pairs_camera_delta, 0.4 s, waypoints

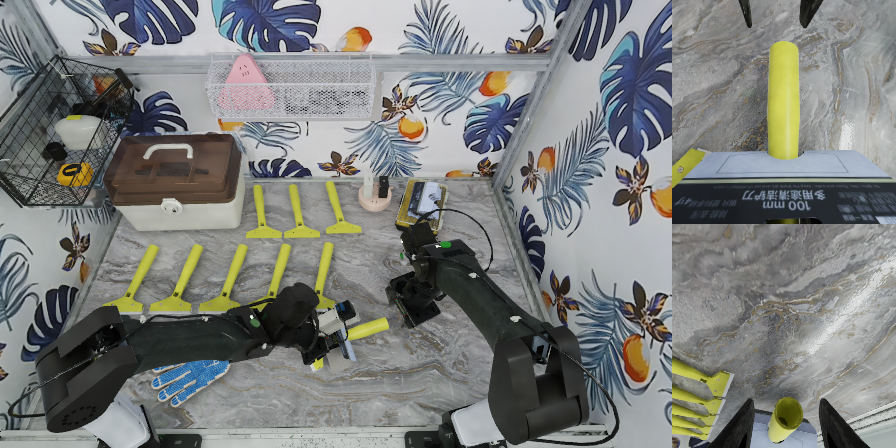R 139 195 850, -23 57 79, 46 78 -43, 50. L 4 245 840, 68 28 68, 30 74 -61, 23. Camera 883, 0 -63 -78

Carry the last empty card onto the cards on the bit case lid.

R: position x=+17 y=-3 z=-20 rotation rx=+9.9 ry=+1.5 rz=-15.0 grip=-1 | L: position x=-35 y=-53 z=-5 rotation rx=+0.7 ry=-8.5 rz=-11.0 grip=-23
